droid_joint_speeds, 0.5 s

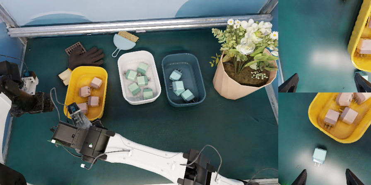R joints 71 136 133 -61 15 39, 226 209 137, 38 29 -88, 49 -87 -8, 63. L joints 15 98 82 -67 -1 10, 323 389 139, 12 3 -99, 8 -100 -2, 92. Camera 73 20 847, 38 0 -92, -5 -100 -2

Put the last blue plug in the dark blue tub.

[0.10, 0.10, -0.11, 0.15, 0.08, 0.22, 0.32, 0.00, 0.00, 0.00, 0.00, 0.00, 0.00, 0.00]
